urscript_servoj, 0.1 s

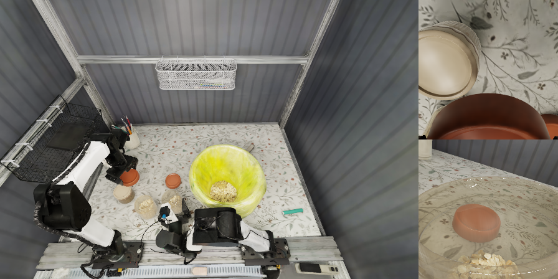R joints 88 128 51 57 79 5, 178 82 69, 99 14 -8, 16 -95 26, 84. L joints -2 92 80 -78 0 -67, 283 297 153, -1 0 -100, 91 -42 -1, 84. Camera -130 -71 883, 65 -1 -76, -2 -100 0
servoj([1.5275, 2.2398, 0.8827, 0.9945, 1.3763, 0.0847]) # right
rq_move(26) # right
servoj([-0.0405, 1.5987, 1.4042, -1.3586, -0.0044, -1.1714]) # left
rq_move(28) # left

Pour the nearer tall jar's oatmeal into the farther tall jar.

servoj([1.5249, 2.0874, 0.9212, 0.7823, 1.3689, -0.1519]) # right
rq_move(64) # right
rq_move(64) # left
